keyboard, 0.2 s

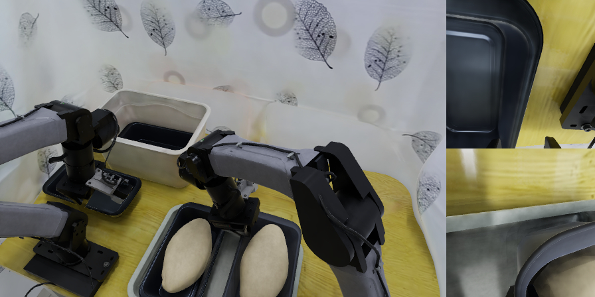R 51 612 346, 34 94 -8, 88 -35 -32, 7. L -338 599 431, -21 98 -3, -18 -7 -98, 34. Camera 692, 0 70 71, 100 0 0

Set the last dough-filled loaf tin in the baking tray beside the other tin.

R> f4 x7 L> a6 f1 w2 e2
